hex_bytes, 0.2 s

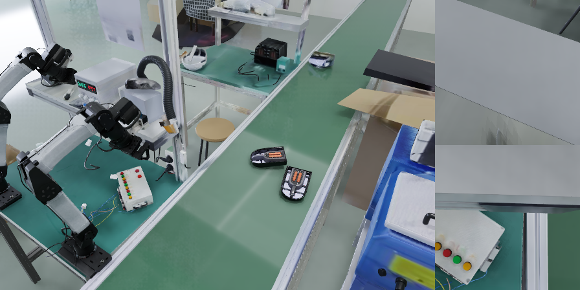R -287 709 886, 23 89 40, 86 1 -52, 95. L -656 641 1324, 11 68 73, 98 2 -17, 50. Camera 1018, 0 60 80, 100 -1 0

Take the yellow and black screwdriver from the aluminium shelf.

8008008008008008000007CE7FF8358147D17F97D8
